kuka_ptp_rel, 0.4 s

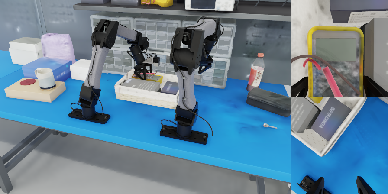R joints -12 73 75 -81 -18 -45, 238 -224 203, 23 27 -93, 58 -81 -9, 55. L joints -14 118 95 -60 25 77, 388 62 76, -1 -42 -91, -100 4 -1, 89. Camera -820 -332 635, 83 28 -48, 32 -95 0

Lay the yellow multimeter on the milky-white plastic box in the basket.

R: GRIP(54.5)
L: PTP_REL {A1 0.01, A2 -0.57, A3 -0.02, A4 -0.33, A5 0.03, A6 -0.49}
